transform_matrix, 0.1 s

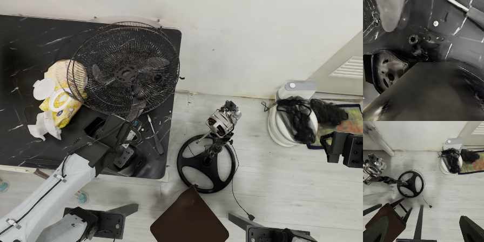R 277 -349 312, 47 3 -88, 3 -100 -2, 92. L 252 245 81, 25 11 -96, -50 -83 -23, 7. Camera 134 23 820, 30 3 -95, 9 -100 0
right matrix: 0.884 0.029 0.467 0.277 0.019 -0.999 0.028 -0.349 0.468 -0.016 -0.884 0.312; gripper: 0.092
left matrix: 0.827 -0.504 0.251 0.252 -0.541 -0.834 0.109 0.245 0.155 -0.226 -0.962 0.081; gripper: 0.007

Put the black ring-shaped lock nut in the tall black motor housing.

right matrix: 0.884 0.029 0.467 0.277 0.019 -0.999 0.027 -0.349 0.468 -0.015 -0.884 0.312
left matrix: 0.824 -0.511 0.246 0.247 -0.547 -0.830 0.107 0.246 0.149 -0.223 -0.963 0.075; gripper: 0.001
